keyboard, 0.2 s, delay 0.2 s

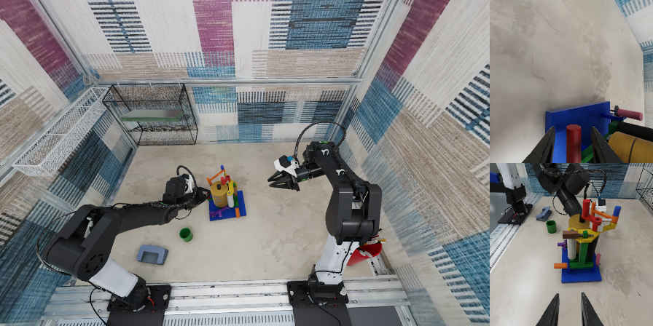R 94 583 372, -92 37 -10, -10 2 99, 20. L -179 740 411, 53 62 58, 70 -71 11, 36. Camera 794, -1 78 62, 100 1 0

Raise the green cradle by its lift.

R> r1 w1 x1 L> w1 x36
